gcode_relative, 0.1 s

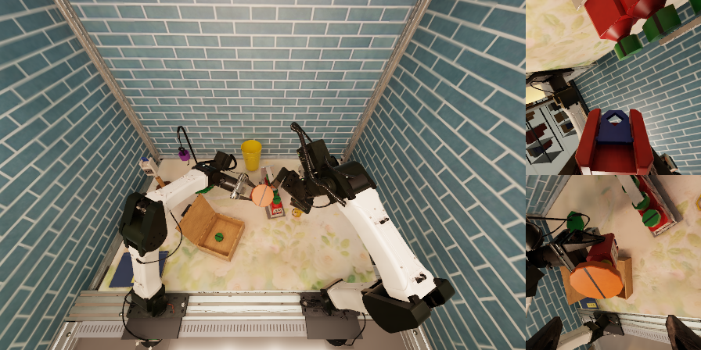R 266 -130 320, 36 46 -81, -35 -73 -58, 96. L 344 -38 200, -25 -91 -33, 81 -38 45, 46. Camera -58 -60 801, 64 -1 -77, -1 -100 1

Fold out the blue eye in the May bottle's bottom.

T1 G91 G1 X-1.4 Y1.7 Z5.0 A2.5 B1.5 C0.8 S95.3
T2 G91 G1 X-6.2 Y6.2 Z9.1 A-1.6 B-1.7 C1.2 S35.7
